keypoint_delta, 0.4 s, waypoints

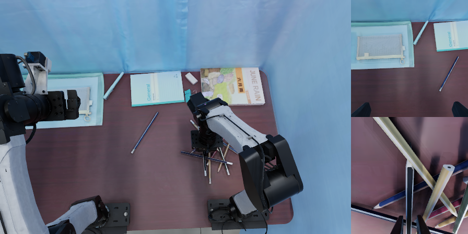R 111 836 192, 1 97 -23, 100 0 3, 18. L -289 553 248, 0 87 50, 100 -1 3, 95. Camera 867, 1 93 36, 100 -1 0

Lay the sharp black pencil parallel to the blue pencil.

R499503500496500500505500500 L500500500
